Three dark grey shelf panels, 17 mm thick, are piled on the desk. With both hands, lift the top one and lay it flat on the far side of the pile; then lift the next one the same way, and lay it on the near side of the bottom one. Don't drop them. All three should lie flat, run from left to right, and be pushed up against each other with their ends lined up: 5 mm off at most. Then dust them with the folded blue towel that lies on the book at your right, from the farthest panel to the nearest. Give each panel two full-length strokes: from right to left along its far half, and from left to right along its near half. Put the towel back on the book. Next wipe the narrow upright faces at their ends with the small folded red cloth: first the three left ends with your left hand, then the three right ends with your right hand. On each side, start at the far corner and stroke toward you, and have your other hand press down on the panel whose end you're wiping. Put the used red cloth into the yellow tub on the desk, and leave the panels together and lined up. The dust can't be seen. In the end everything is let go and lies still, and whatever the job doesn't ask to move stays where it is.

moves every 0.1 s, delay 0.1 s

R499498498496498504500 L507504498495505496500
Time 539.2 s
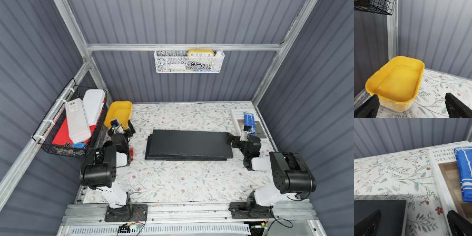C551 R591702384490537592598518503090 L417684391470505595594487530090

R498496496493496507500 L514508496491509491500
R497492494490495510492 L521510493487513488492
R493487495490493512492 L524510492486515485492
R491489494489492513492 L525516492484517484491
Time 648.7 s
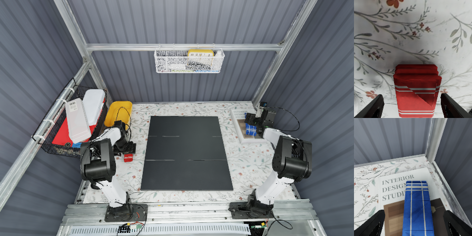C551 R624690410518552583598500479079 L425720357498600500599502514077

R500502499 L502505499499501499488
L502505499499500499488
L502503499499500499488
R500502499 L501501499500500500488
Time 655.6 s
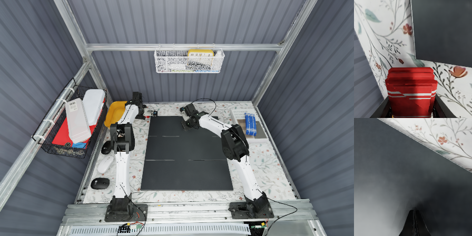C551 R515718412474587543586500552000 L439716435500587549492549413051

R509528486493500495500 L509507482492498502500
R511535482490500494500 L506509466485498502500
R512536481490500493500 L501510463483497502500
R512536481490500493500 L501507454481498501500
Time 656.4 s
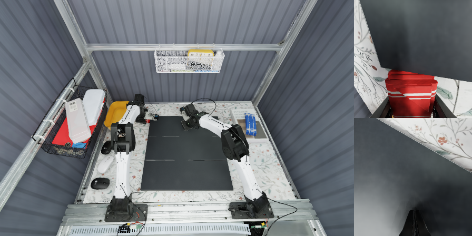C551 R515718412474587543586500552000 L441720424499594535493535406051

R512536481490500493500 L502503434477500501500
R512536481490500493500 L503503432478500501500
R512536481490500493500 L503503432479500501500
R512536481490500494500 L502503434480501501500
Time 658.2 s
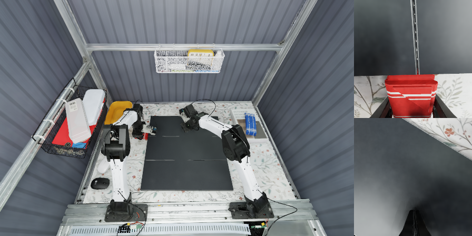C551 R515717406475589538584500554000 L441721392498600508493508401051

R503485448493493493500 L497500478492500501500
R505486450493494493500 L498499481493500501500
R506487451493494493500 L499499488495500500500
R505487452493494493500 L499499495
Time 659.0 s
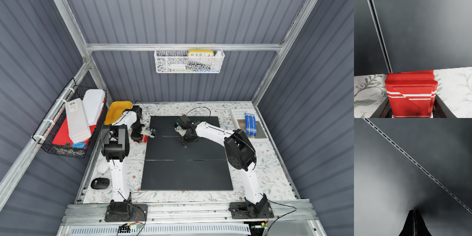C551 R513718376484597519575500566000 L440722386498600500493500400051

R508503480497499497500 L500499502
R511507485496500496500 L501499502
R514511484495500495500 L502499502
R517516481492500493500 L506499502
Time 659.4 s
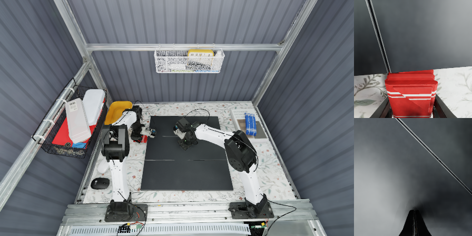C551 R512718373484597518574500568000 L440722386498600500493499400051

R520521477491500492500 L511499502
R521522476490500491500 L511499487
R521523476490500491500 L508499472
R522524475490500491500 L507500464
R522524475490500491500 L506500466
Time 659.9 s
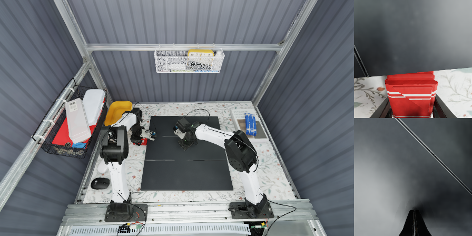C551 R512718373484597518574500568000 L440721378498600497493497400051

R522524475489500490500 L505500472505499500500
R522524475489500490500 L505500475506500500500
R522524475489500490500 L505500474506500500500
R522524475489500490500 L505500474507500500500
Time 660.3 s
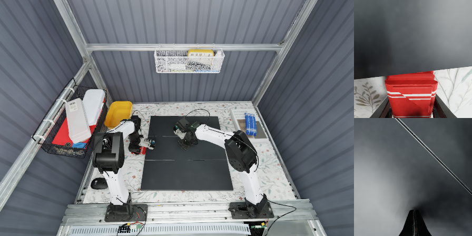C551 R512718373484597518574500568000 L440721363498600495493494400051

R522524475489500490500 L505500475507500500500
R522524475489500490500 L505500474506500500500
R522524475489500490500 L504500474506500500500
R522524475489500490500 L504500475506500500500
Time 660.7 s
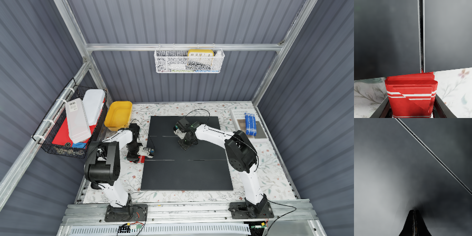C551 R512718373484597518574500568000 L441721350498600495493495400051

R522524475489500490500 L504500488506500500500
R522524475489500490500 L504499503506500500500
R515511482493500494500 L500500513506500500500
R509499489496500497500 L495499514507500500500
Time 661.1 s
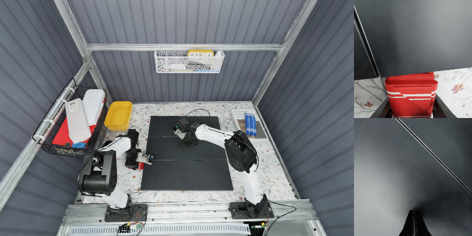C551 R512718373484597518574500568000 L441721342498600495493494400051

R508498490497500497500 L495499514507500500500
R509492476496497497500 L497499514507500500500
R509486462496494496500 L499499514507501500500
R509482452496492496500 L500499514506501500500
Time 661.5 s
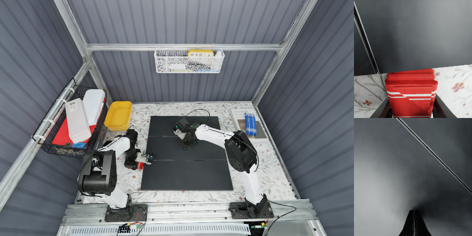C551 R513718371484597517573500568000 L440721342498600495494495400051

R507483448497490496500 L500499514506501500500
R505485450498490498500 L500499513506501500500
R506489452499490498500 L500499513506501500500
R506492452499489498500 L500499509505500500500
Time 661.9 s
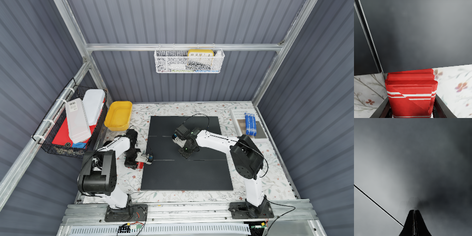C551 R513715356487598512566500575000 L440722343498600497493497400051

R505492452499489498500 L500499505503500500500
R504492454500489499500 L500499502
R504496455500490499500
R504501456500490500500 L500500498
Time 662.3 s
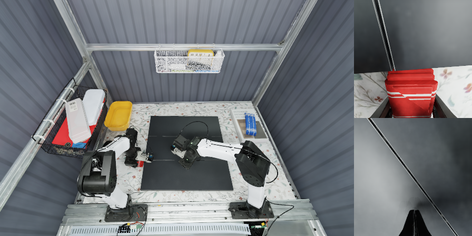C551 R514716340489599508557500582000 L440721345498600501493501400051

R504505459500491500500 L500500497
R504506474501495500500 L500500497
R503504488
R507507494500501499500 L501500499
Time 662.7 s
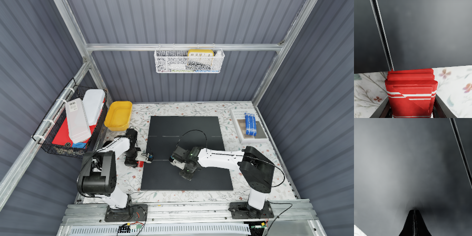C551 R514718329490599506548500588000 L440721345498600501493501400051

R513511493498501497500 L502500499
R517515490497501494500 L506500499
R521519488495501492500 L511500499
R521519488495501492500 L509500484
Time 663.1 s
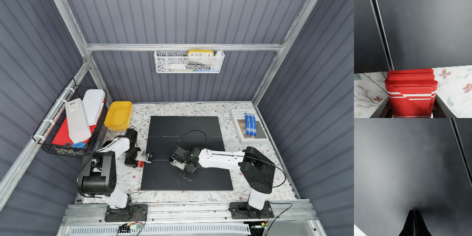C551 R514718329489599506548500588000 L440721345498600501493501400051

R521519488495501492500 L507501469
R520518489496501493500 L503500466
R519518489496501493500 L503499465
R520518489496501492500 L503500463
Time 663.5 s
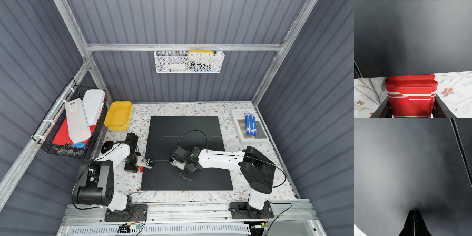C551 R514718329489599507548500588000 L441721337498600502493502400051

R520519489496501492500 L503502464
R520518489496501492500 L503501461496498500500
R519518489496501492500 L503501461494496500500
R520518489496501492500 L503501461492496500500
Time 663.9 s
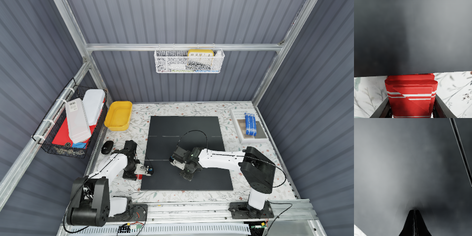C551 R514718329489599507548500588000 L441721326497600503494503400051

R520518489496501492500 L502500463488495500500
R520518489496501492500 L502499467485496500500
R520518489496501492500 L502499469484496500500
R520518489496501492500 L503499475486497499500
